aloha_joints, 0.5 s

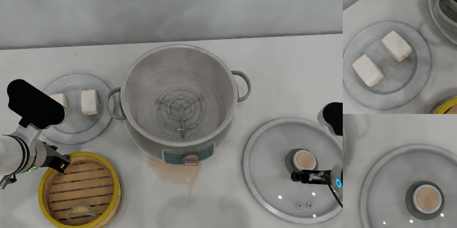R joints 77 63 -21 122 31 -42 -42, 272 -264 112, 27 -6 -96, -22 -98 0, 62. L joints -39 -74 141 93 -53 -53 -17, 390 236 92, 33 -9 -94, -63 -77 -15, 26. Camera 112 37 796, 44 -5 -90, -12 -99 0
[-0.689, -1.296, 2.456, 1.624, -0.922, -0.919, -0.293, 0.43, 1.339, 1.095, -0.364, 2.138, 0.549, -0.727, -0.732, 0.99]

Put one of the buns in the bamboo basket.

[-0.631, -1.416, 2.355, 1.487, -0.755, -0.894, -0.591, 0.43, 1.339, 1.095, -0.364, 2.138, 0.549, -0.727, -0.732, 1.00]
